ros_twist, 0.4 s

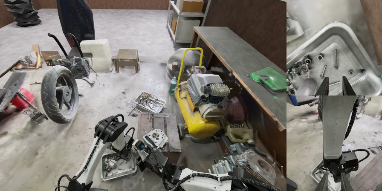R 188 45 444, 55 77 -33, 82 -58 0, 20. L 289 128 94, 19 -7 -98, -33 -94 0, 20. Camera -84 -14 1118, 70 5 -71, 8 -100 1

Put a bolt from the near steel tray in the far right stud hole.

right_twist: {linear: {x: 0.000, y: 0.000, z: 0.000}, angular: {x: 0.00, y: 0.00, z: 0.00}}
right_gripper: {position: 0.020}
left_twist: {linear: {x: 0.009, y: -0.007, z: -0.062}, angular: {x: 0.00, y: -0.01, z: 0.00}}
left_gripper: {position: 0.019}
